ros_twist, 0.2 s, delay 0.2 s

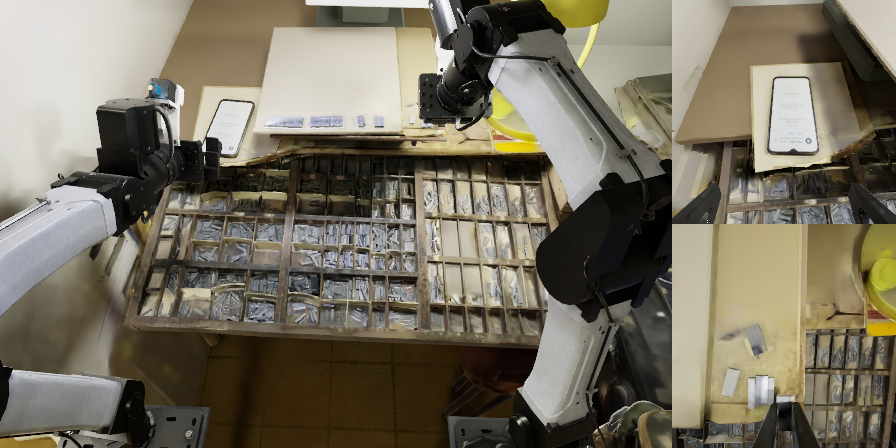R 445 -168 269, 49 -1 -87, 2 -100 2, 11. L 414 249 219, 87 -6 -49, -8 -100 -2, 94. Camera -104 -12 736, 58 1 -82, 3 -100 1

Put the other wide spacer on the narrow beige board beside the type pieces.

right_twist: {linear: {x: 0.014, y: 0.004, z: -0.010}, angular: {x: 0.00, y: 0.00, z: 0.00}}
right_gripper: {position: 0.006}
left_twist: {linear: {x: 0.000, y: 0.000, z: 0.000}, angular: {x: 0.00, y: 0.00, z: 0.00}}
left_gripper: {position: 0.094}
